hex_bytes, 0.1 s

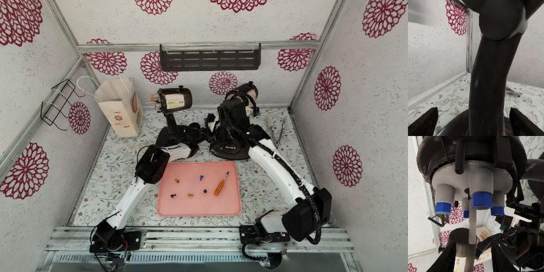R 63 558 557, -17 39 90, 15 92 -37, 40. L 93 767 664, 90 -12 42, 42 -3 -91, 84. Camera 894, -2 79 61, 100 3 0

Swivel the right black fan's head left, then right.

80080080080080080093A8058037FE7F680D8031AF
